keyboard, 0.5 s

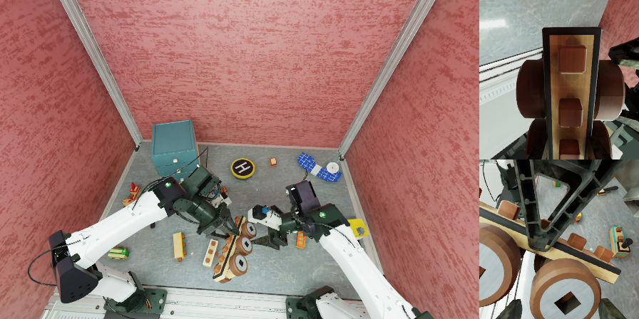R 51 645 247, -81 58 0, 2 2 100, 66. L -18 631 233, 71 62 -34, 69 -71 15, 31. Camera 896, 1 77 64, 100 -1 0

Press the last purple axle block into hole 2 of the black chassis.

R> d2 r1 w1 L> d1 r1 w1 x31
